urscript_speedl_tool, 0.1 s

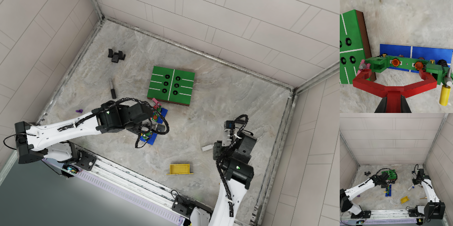R 213 825 88, 3 91 42, -100 1 6, 30. L -93 824 192, 37 90 22, -33 35 -87, 15. Camera 1012, 0 97 26, 100 0 0

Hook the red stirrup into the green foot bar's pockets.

speedl(in_tool([0.000, 0.000, 0.000, 0.00, 0.00, 0.00]), a=5) # right
rq_move(174) # right
speedl(in_tool([0.007, -0.007, -0.002, 0.01, 0.04, -0.01]), a=5) # left
rq_move(255) # left
